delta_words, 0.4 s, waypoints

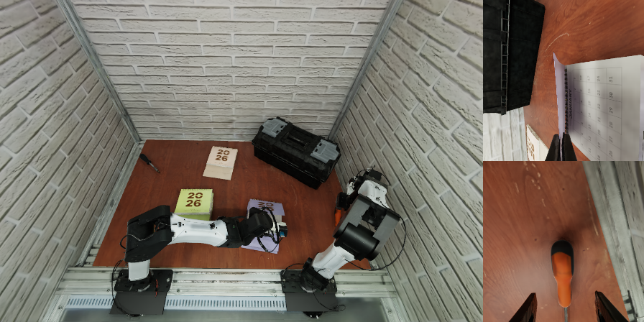R 450 802 390, 5 99 16, 93 1 -36, 55. L 101 771 352, 47 56 68, -10 80 -59, 2. Camera 876, 1 77 63, 100 -1 0

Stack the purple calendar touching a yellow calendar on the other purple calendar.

R left 1 up 1 near 1 tipaway 0 open 1 L down 6 near 4 tipaway 0 open 19
